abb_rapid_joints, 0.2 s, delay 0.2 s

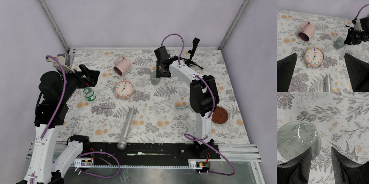R joints 25 117 94 -39 13 22, 441 -126 83, 52 -1 -85, -1 -100 0, 33. L joints -7 42 62 -29 11 -20, 257 228 362, 94 -30 -15, -23 -90 36, 85. Camera -183 -4 945, 51 3 -86, 2 -100 -2
T_ROB_R: MoveAbsJ [25.1,116.9,93.9,-38.6,13.2,22.2], vmax, fine, tool0;
T_ROB_R: g_MoveTo 32.6;
T_ROB_L: MoveAbsJ [-6.7,42.4,62.3,-28.8,10.9,-20.3], vmax, fine, tool0;
T_ROB_L: g_MoveTo 84.6;

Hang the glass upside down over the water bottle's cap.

T_ROB_R: MoveAbsJ [24.5,119.3,94.3,-35.4,12.2,20.6], vmax, fine, tool0;
T_ROB_R: g_MoveTo 32.0;
